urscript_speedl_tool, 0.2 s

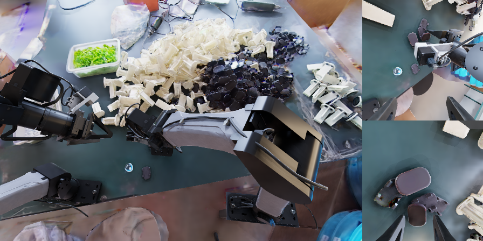R -84 598 252, -9 93 35, 10 -34 93, 41. L -239 448 204, 62 78 3, 78 -62 -11, 66. Camera 632, -3 87 48, 100 4 0

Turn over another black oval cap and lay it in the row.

speedl(in_tool([0.001, -0.001, -0.003, -0.01, 0.00, 0.00]), a=5) # right
rq_move(140) # right
speedl(in_tool([0.000, 0.000, 0.000, 0.00, 0.00, 0.00]), a=5) # left
rq_move(69) # left
